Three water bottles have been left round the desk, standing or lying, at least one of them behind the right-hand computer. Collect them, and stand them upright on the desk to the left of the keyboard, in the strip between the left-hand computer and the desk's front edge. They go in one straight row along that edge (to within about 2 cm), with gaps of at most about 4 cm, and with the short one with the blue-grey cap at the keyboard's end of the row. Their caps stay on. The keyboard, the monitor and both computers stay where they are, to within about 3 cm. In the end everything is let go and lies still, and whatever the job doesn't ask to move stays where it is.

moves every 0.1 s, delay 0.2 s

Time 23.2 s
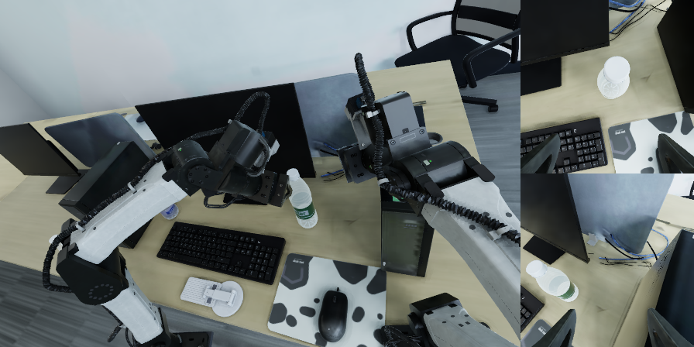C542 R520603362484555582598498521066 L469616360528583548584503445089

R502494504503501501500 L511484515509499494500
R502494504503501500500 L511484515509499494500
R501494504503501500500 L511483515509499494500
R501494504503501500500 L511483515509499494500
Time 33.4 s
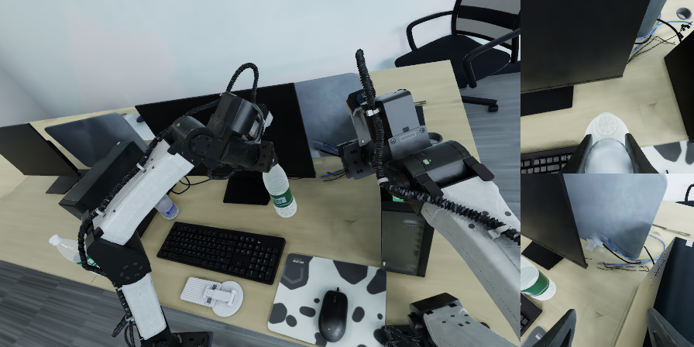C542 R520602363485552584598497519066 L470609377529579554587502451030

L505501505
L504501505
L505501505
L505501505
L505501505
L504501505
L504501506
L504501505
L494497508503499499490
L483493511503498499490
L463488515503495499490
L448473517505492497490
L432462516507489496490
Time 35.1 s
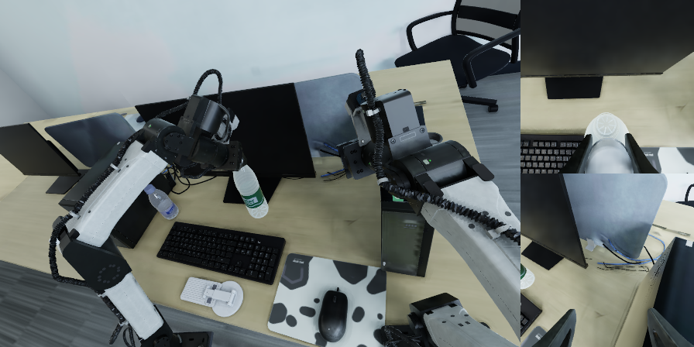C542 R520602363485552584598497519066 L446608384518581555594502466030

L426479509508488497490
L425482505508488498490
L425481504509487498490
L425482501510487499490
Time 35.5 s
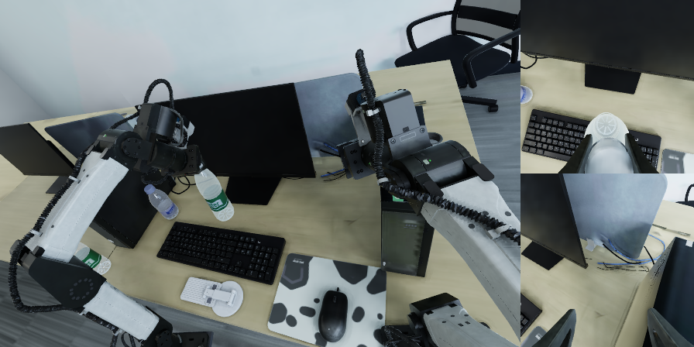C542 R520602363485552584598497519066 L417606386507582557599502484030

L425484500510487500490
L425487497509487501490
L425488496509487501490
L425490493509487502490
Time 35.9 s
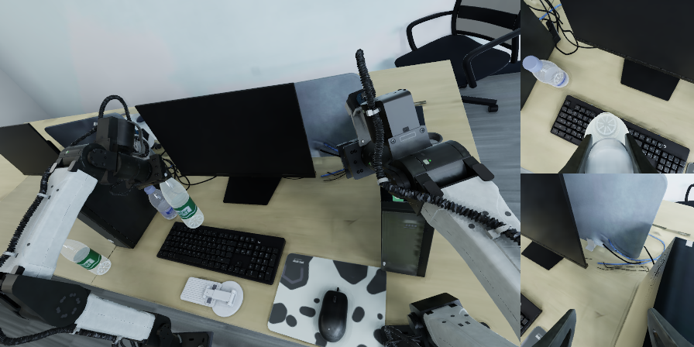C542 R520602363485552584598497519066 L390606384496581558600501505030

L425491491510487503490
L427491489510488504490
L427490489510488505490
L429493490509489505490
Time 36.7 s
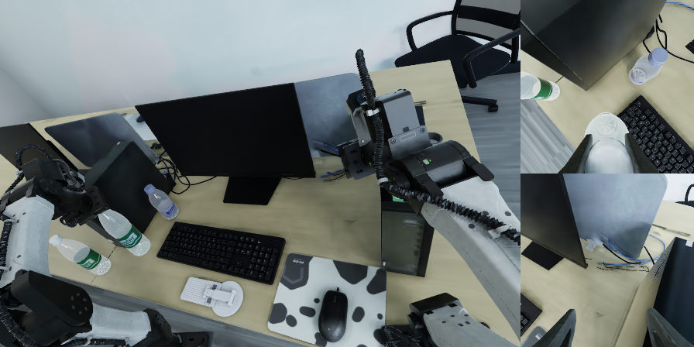C542 R520602363485552584598497519066 L339612371471581551588502547030

L442500494506495505490
L448504496505496505490
L452506498505497505490
L460511501505498506490
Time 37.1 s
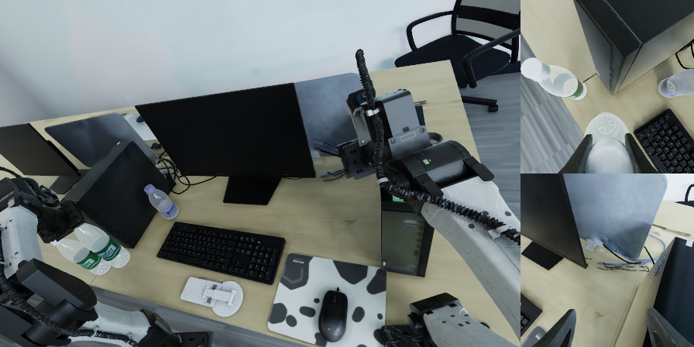C542 R520602363485552584598497519066 L321613363463580548580502559030

L466515504505500506490
L477513507506502507490
L484509510507503509490
L487506511507502509490
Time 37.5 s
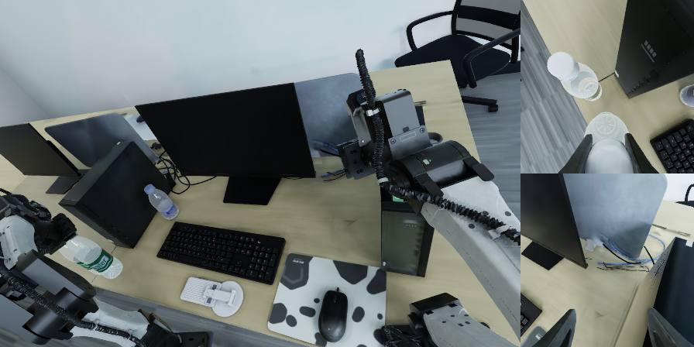C542 R520602363485552584598497519066 L311621359461580545576501565030

L487501510507501510490
L487496509507501510490
L489500508505501508490
L489500508504500506490
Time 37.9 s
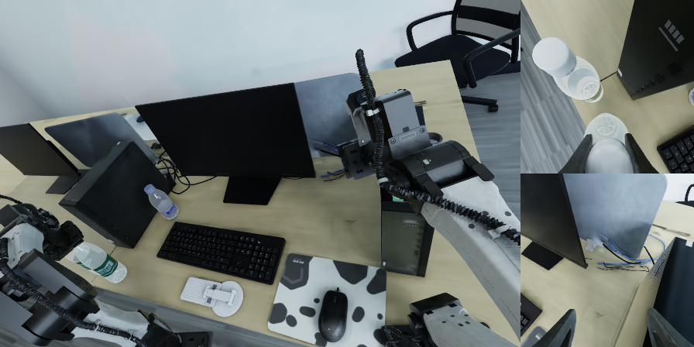C542 R520602363485552584598497519066 L310627359459579546576501565030

L490500507502500505490
L495499503500500501490
L500498500497500498490
L500498500497500498490
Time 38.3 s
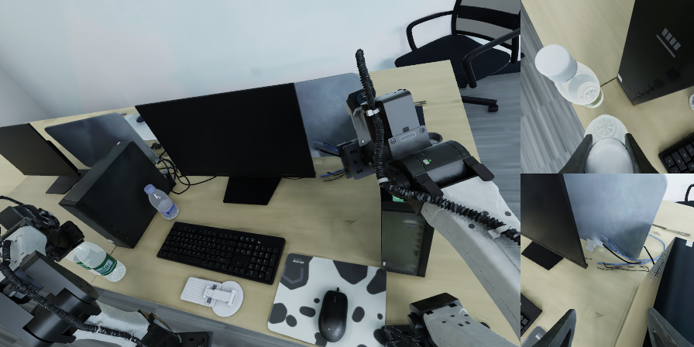C542 R520602363485552584598497519066 L309627360457576548576502565030

L500498500497500498490
L498498500
L497498500
L497498501
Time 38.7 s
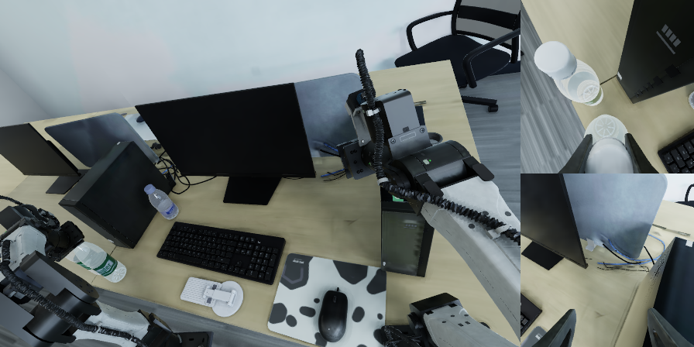C542 R520602363485552584598497519066 L310627359458577548576501565030

L497498501
L497498501
L497498501
L497498501
L497498501
L497498501
L497498501
L497498501
L497498501
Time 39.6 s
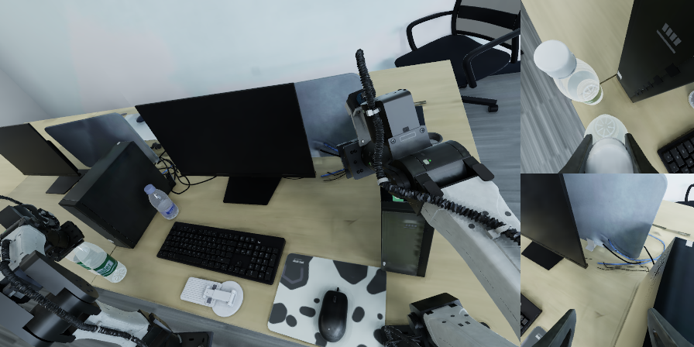C542 R520602363485552584598497519066 L310627359458578547576501565029

L498498501
L498498501
L499497501
L498497501
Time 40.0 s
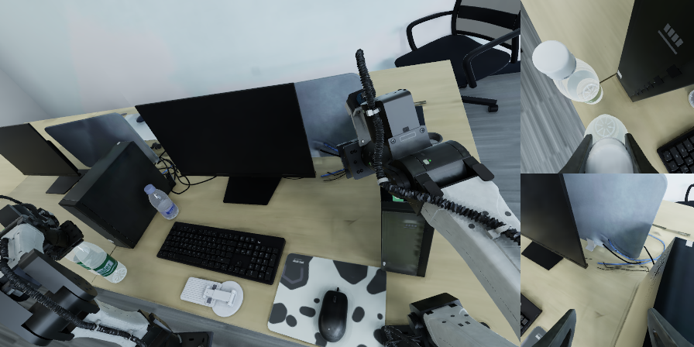C542 R520602363485552584598497519066 L310627359459579546576501565029

L492489506502501503490
L486480512503502505490
L480479517505502507490
L475479520507502510490
L481488515506502509490
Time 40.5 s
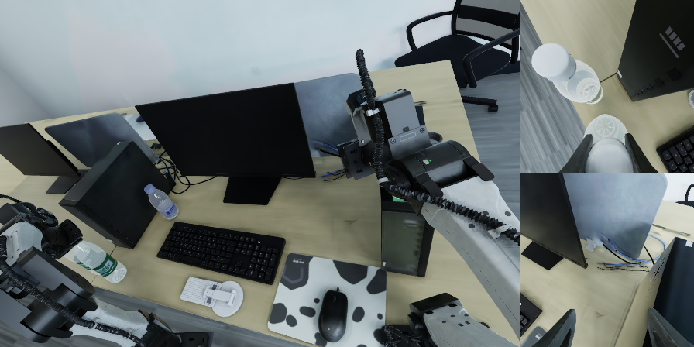C542 R520602363485552584598497519066 L308626360460580546576501565029

L485494512506502509490
L488494510506502509490
L489497509506502509490
L491498507505502507490
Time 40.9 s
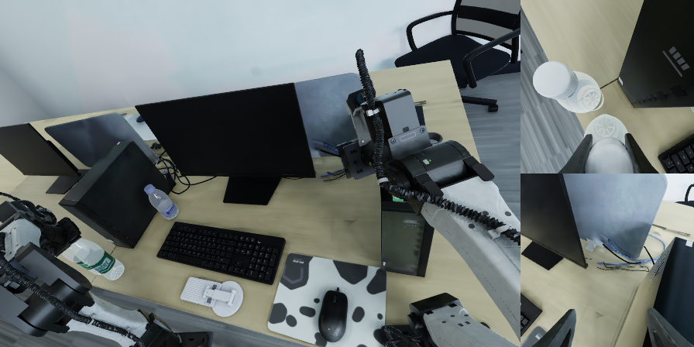C542 R520602363485552584598497519066 L306626363460579546576501565029

L492496506505502507490
L498497501502500503490
L502499496499499499490
L502499496
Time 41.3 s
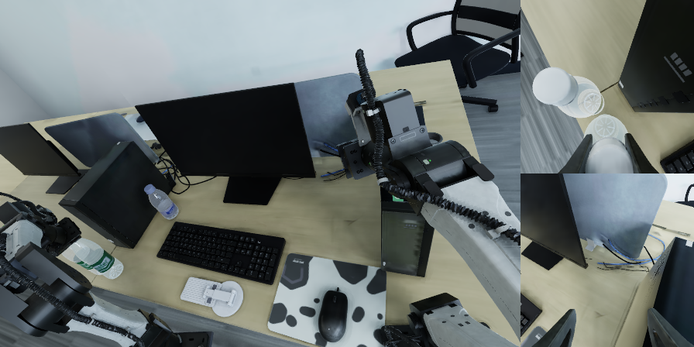C542 R520602363485552584598497519066 L305627363458578547576502565029

L502498497
L501498498
L501498499
L500498499
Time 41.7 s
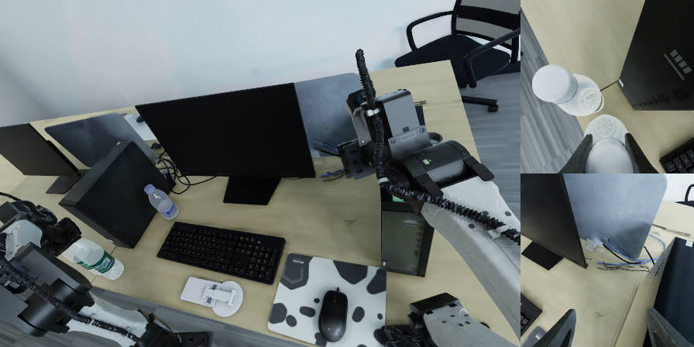C542 R520602363485552584598497519066 L305627363459578547576501565029

L500498499
L500498499
L500498499
L500498499
L500498499
L500498499
L500498499
L500498499
L500498499501500501537
L500498499501500501537
L500498499501500501531
L499498500
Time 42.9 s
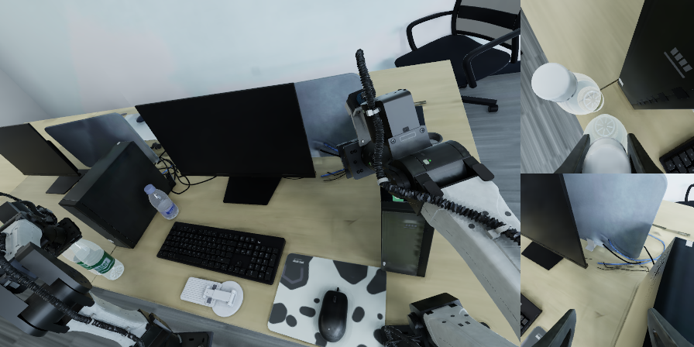C542 R520602363485552584598497519066 L306627363459579546576501565049

L500498500
L500498500
L500498500
L500498500
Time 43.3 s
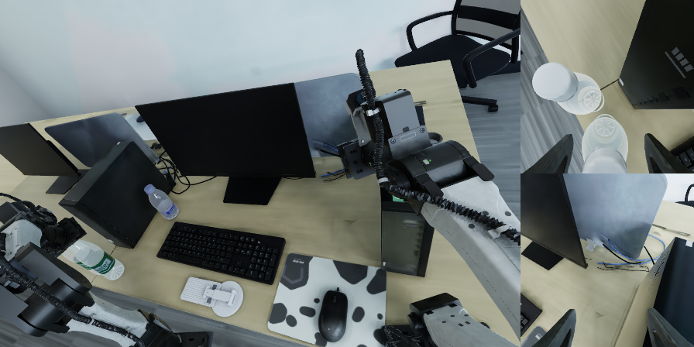C542 R520602363485552584598497519066 L306627363459579546576501565065

L500498500
L506492497499501500500
L512487493497502499500
L516477491497501498500
L518469490497500499500
L524475498497502499500
L530485505496503498500
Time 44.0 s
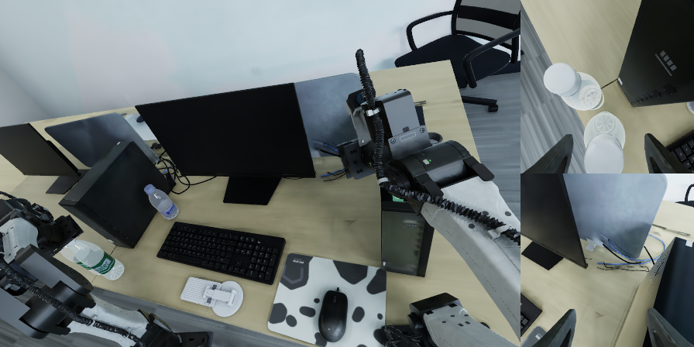C542 R520602363485552584598497519066 L307622361459578547576501565065

L540504522495507496500
L543516534495508495500
L549515545496510497500
L553513552498511498500
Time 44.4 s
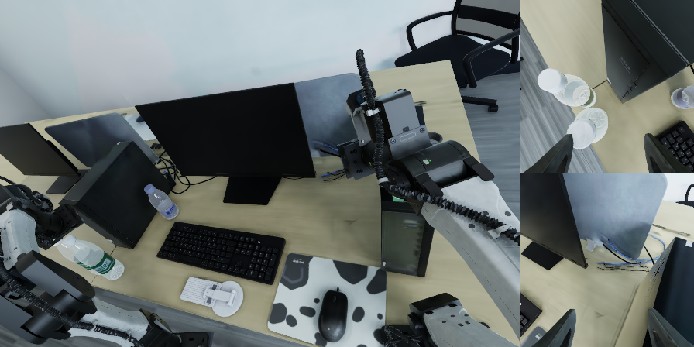C542 R520602363485552584598497519066 L316615365461578549580503560065

L554516555498511498500
L550519557498510499500
L544515553499507500500
L541508549501506501500
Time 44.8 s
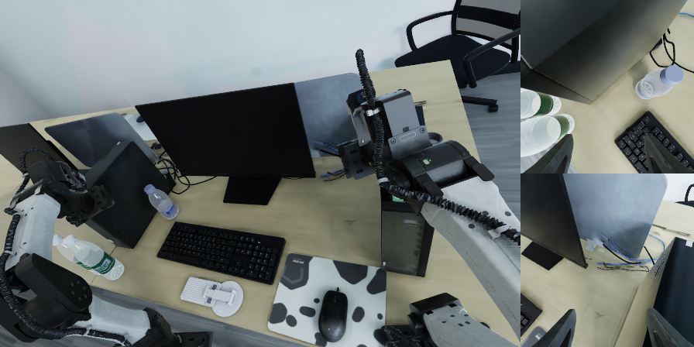C542 R520602363485552584598497519066 L336617381471579554589502545065

L532504543502504502500
L525505539502502502500
L513520536500502501500
L506532534499502500500
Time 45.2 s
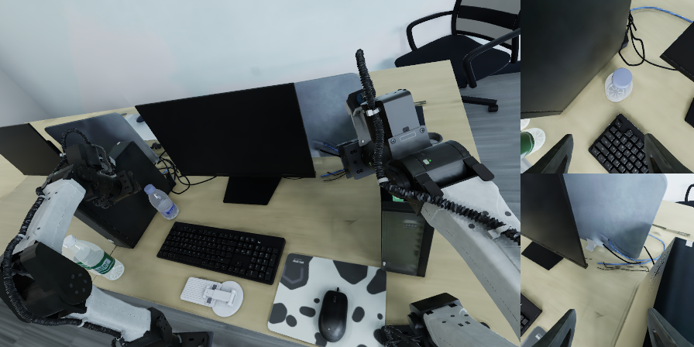C542 R520602363485552584598497519066 L352619394477579557594502535065

L499535531
L496534528
L498528520
L500524512
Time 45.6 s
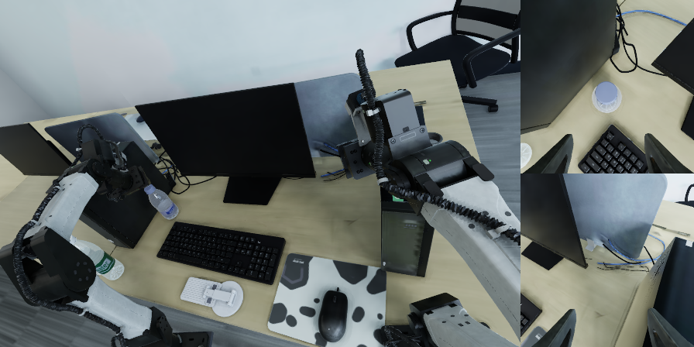C542 R520602363485552584598497519066 L354623402478578558594502533065

L499515505499500500500
L497509500499498499500
L498510499
L500510500
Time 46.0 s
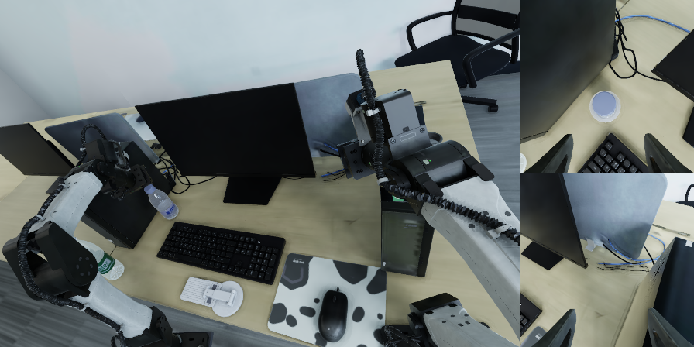C542 R520602363485552584598497519066 L353625405477577559594502533065

L501510500
L501510500
L501510500
L501510500
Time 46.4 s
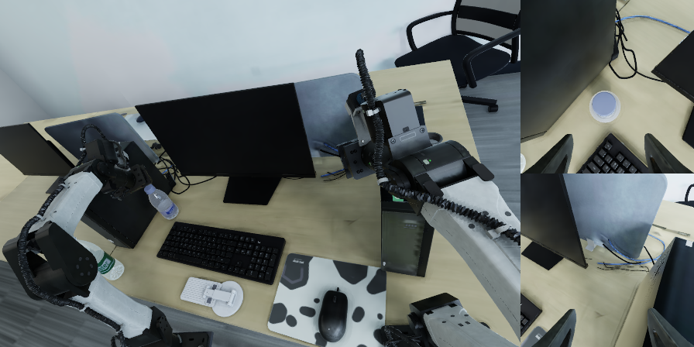C542 R520602363485552584598497519066 L353625405477577560594502534065

L501510500
L500510500
L499509500
L499506501
L500505502
